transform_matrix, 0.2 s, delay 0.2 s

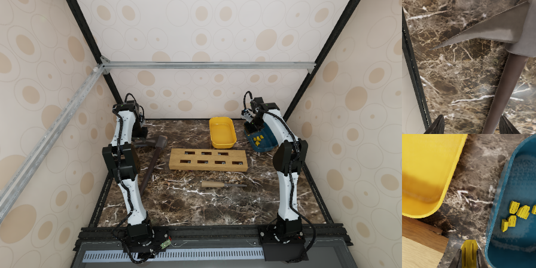R 500 -229 142, 24 8 -97, 42 -91 3, 16. L 436 393 157, 9 10 -99, -4 -99 -11, 55. Camera -127 72 886, 64 -2 -77, -2 -100 1
right matrix: 0.878 0.416 0.237 0.500 0.409 -0.909 0.081 -0.229 0.249 0.026 -0.968 0.142; gripper: 0.016
left matrix: 0.995 -0.042 0.089 0.436 -0.051 -0.994 0.101 0.393 0.084 -0.105 -0.991 0.157; gripper: 0.055

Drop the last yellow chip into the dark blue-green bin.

right matrix: 0.929 0.321 0.184 0.510 0.322 -0.946 0.026 -0.292 0.182 0.035 -0.983 0.123; gripper: 0.001
left matrix: 0.995 -0.042 0.088 0.436 -0.051 -0.994 0.102 0.393 0.083 -0.106 -0.991 0.157; gripper: 0.056
